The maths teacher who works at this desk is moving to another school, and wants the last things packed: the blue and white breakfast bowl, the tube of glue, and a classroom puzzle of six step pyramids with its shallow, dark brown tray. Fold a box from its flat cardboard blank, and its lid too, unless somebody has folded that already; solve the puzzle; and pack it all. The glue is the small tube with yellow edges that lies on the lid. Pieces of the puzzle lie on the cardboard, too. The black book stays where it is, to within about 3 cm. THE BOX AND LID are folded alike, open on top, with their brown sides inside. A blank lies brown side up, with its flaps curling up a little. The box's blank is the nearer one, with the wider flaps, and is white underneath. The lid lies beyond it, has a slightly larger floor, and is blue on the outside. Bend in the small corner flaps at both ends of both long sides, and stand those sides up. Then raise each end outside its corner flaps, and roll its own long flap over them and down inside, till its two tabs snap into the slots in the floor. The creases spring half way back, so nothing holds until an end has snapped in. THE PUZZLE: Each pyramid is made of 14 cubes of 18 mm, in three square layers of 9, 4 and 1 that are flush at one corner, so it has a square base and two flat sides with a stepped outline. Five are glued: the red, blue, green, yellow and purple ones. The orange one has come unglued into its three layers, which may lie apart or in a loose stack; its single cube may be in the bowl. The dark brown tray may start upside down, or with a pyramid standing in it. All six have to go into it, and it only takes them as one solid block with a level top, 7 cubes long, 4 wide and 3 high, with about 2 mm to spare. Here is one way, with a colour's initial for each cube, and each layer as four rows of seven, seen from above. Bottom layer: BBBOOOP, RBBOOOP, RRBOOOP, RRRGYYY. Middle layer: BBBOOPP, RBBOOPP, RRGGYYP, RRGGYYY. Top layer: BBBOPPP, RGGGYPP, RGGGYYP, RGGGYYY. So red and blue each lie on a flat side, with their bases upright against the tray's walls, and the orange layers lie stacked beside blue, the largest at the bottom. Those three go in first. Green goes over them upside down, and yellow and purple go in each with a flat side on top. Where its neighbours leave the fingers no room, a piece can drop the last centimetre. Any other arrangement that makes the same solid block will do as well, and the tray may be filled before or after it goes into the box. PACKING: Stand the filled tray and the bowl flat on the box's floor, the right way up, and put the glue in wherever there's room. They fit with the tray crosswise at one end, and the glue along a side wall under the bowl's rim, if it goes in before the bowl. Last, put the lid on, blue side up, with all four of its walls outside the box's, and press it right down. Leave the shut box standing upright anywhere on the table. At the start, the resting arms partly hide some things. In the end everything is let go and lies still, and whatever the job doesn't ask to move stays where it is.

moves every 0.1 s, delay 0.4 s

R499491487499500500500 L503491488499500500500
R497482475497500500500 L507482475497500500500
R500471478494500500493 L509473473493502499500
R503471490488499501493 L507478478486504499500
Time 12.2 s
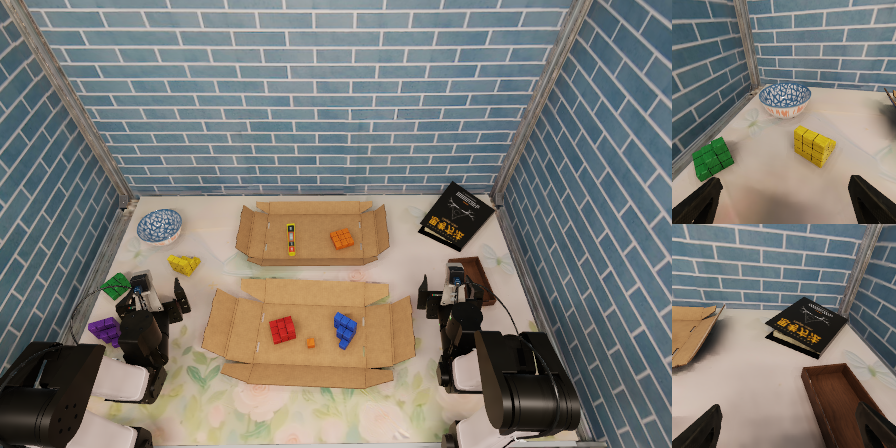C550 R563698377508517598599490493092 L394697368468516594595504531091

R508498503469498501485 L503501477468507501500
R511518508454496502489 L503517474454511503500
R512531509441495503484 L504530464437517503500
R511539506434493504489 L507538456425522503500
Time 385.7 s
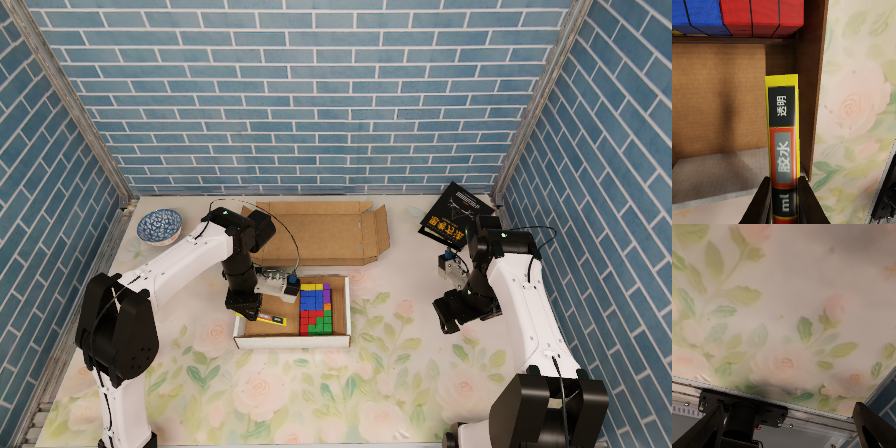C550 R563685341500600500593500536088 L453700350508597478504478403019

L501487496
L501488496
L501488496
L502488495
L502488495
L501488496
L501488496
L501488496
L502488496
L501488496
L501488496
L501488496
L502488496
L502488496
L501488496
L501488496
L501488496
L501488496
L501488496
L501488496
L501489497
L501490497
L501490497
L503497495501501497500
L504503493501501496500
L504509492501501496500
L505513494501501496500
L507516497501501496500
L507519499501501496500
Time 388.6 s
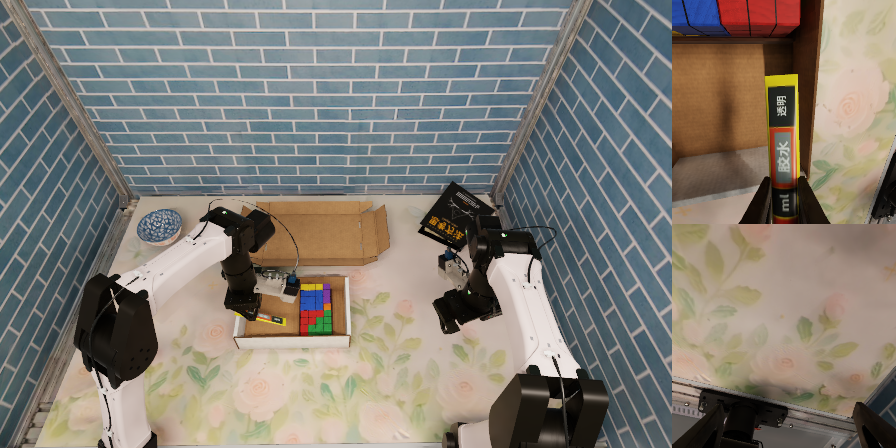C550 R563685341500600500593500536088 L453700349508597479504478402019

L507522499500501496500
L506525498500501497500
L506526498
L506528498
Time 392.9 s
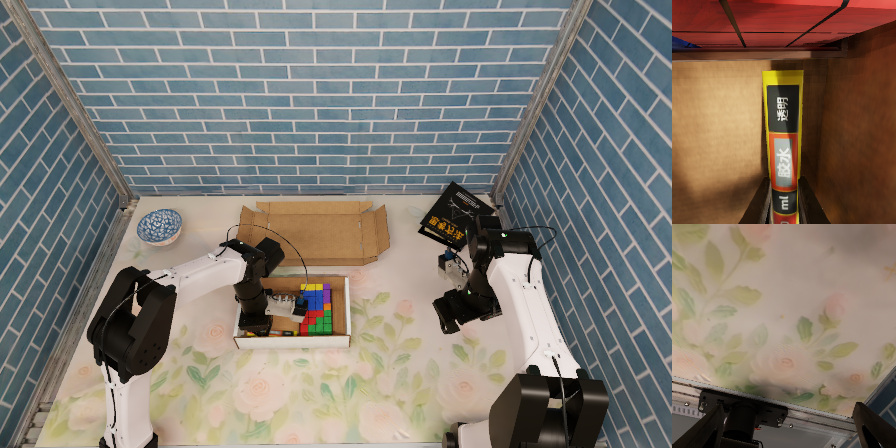C550 R563685341500600500593500536088 L457721349511597480504479402019

L503495497499501498494
L503495496499501498494
L503495496
L503495496499501498495
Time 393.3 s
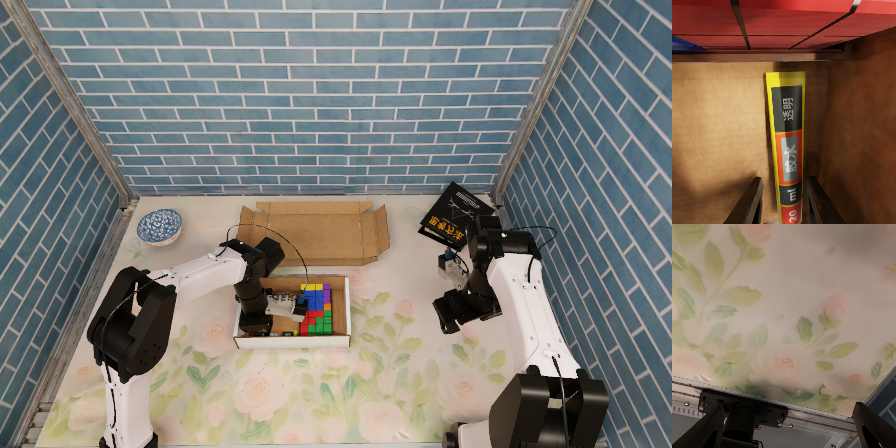C550 R563685341500600500593500536088 L457721349512597481504480402026

L503495496
L503495497
L503495497
L503495496
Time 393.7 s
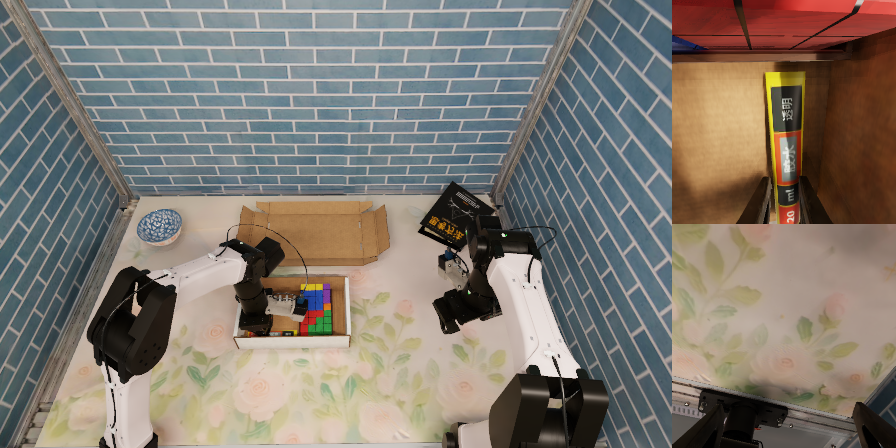C550 R563685341500600500593500536088 L457721349512597481504480402020

L503495496
L503495496499501498509
L503495496499501498509
L503495496499501498505
L503495496
L503495496
L503495496
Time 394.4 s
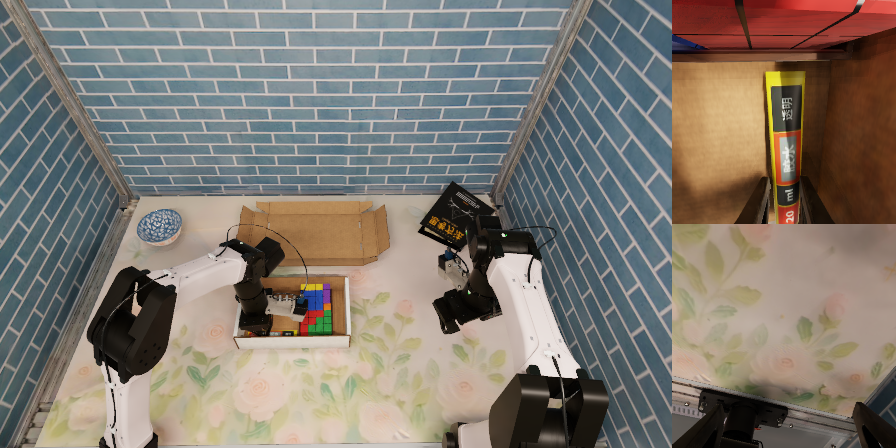C550 R563685341500600500593500536088 L457721349511597481504480402027

L503495496
L503495497
L502495497
L501495499
L498477499
L495458499
L495441501
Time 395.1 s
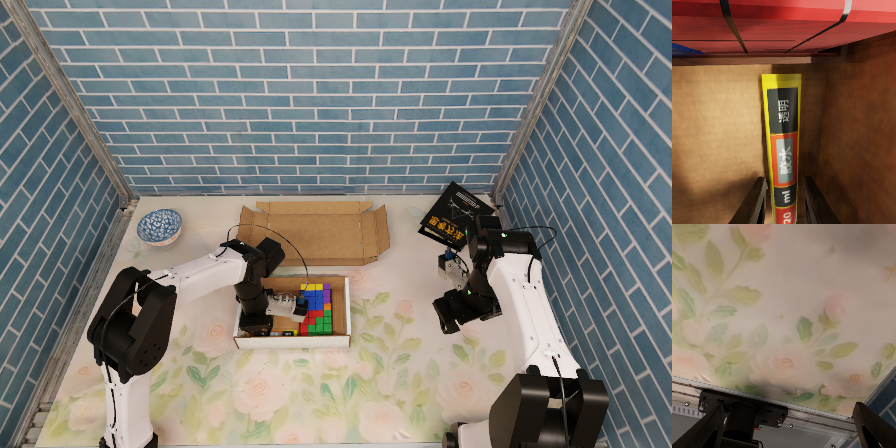C550 R563685341500600500593500536088 L457721349512597480504479402027

L496431501
L492433500
L486438498
L472451507498494504500
